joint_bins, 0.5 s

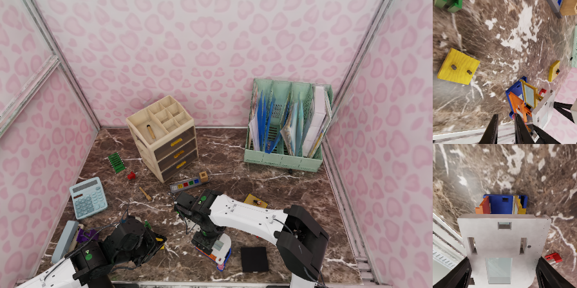R joints 61 102 77 -68 0 2, 155 -31 99, -2 -4 -100, 85 -52 0, 76. L joints -49 38 22 -33 1 -90, 143 136 102, 42 -50 -76, 50 -58 65, 20. Camera -103 -57 912, 63 2 -77, 1 -100 -1

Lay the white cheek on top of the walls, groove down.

128 128 128 128 128 128 166 128 128 128 128 128 128 55
